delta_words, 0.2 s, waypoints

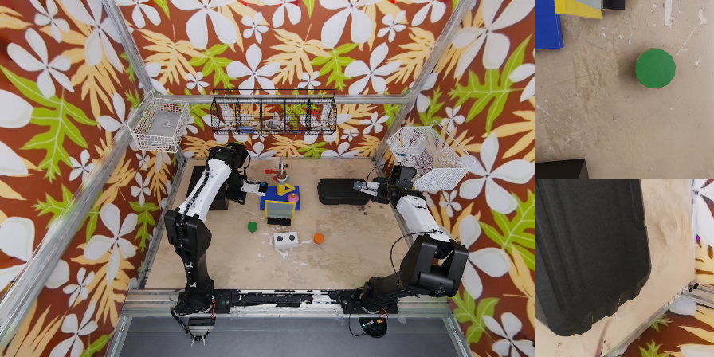R 446 723 531, 1 72 70, 18 -69 70, 40. L -105 690 454, 16 99 0, -10 2 -99, 32. Camera 896, -1 78 63, 100 1 0

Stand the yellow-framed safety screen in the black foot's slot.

R tipaway 0 open 1 L left 1 down 3 near 1 tipnear 1 close 1
